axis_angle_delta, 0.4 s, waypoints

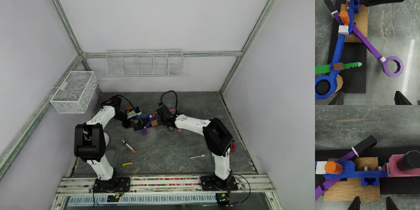R 405 6 87, 62 15 -77, 24 -97 0, 33. L 353 197 124, 15 -60 -79, -96 -28 3, 65. Camera -114 58 871, 64 -2 -77, -2 -100 1

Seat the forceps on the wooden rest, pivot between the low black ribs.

right position: 0.0 0.0 -0.1; rotation: 0.25 0.71 0.65 0.1; gripper: 3.3
left position: 6.0 3.1 -3.3; rotation: 0.98 0.10 -0.15 7.2; gripper: 6.6
